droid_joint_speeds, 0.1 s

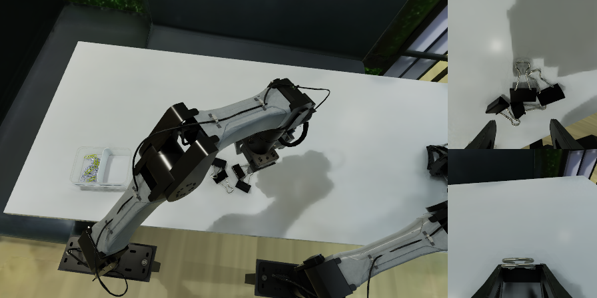R joints -60 152 107 7 -58 -30, 425 -671 17, 94 7 -33, 5 -100 -7, 39. L joints -48 134 117 -86 -2 7, 271 -69 71, -12 18 -98, -83 -56 -1, 59. Camera -14 7 712, 44 -2 -90, 12 -99 8

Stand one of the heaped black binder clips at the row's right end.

[0.01, 0.00, 0.00, 0.03, -0.01, 0.00, 0.38, 0.05, -0.26, -0.88, 0.57, 0.13, -0.40, 0.37]
